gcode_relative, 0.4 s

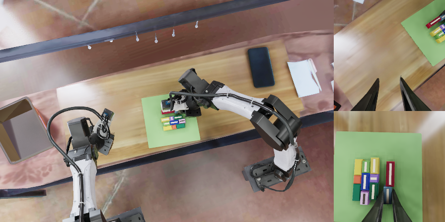R 333 -47 17, 8 49 -87, 99 -16 0, 15. L 333 227 77, 35 -36 -87, -72 -70 0, 40. Camera 79 91 1304, 20 -7 -98, -35 -94 0

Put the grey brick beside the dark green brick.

T1 G91 G1 X3.6 Y2.8 Z18.1 A1.7 B-2.1 C0.1 S29.9
T2 G91 G1 X0.0 Y0.0 Z0.0 A0.0 B0.0 C0.0 S40.3
